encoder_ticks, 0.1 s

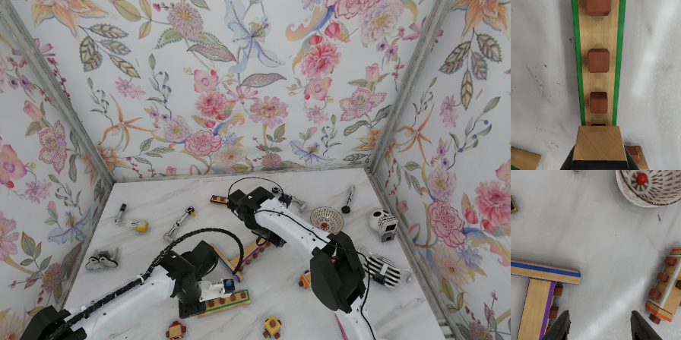R joints 38 127 116 -84 28 76, 373 -113 113, 23 -42 -88, -63 -76 20, 49. L joints -39 89 58 -58 1 41, 202 140 60, 2 -2 -100, -98 -18 -1, 31. Camera -60 -28 866, 70 -3 -72, -6 -100 -2
2479,3491,3367,1095,2362,2913,49,1606,3062,2707,1390,2055,2512,31

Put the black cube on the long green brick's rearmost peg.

2479,3491,3367,1095,2362,2913,48,1606,3062,2706,1383,2054,2507,0
